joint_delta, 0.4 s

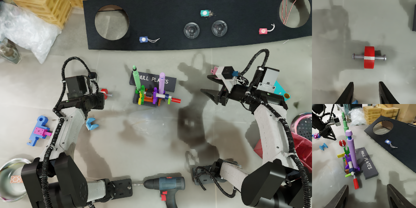R joints -25 79 56 -36 -66 -57, 330 -214 224, 57 75 -35, 79 -61 -1, 59. L joints 3 96 60 -28 5 15, 391 235 88, 46 -6 -89, -22 -97 -4, 39. Camera 87 17 829, 30 -5 -95, -15 -99 0

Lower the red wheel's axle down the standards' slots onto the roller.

R500500500500500500501 L505522522514539519501
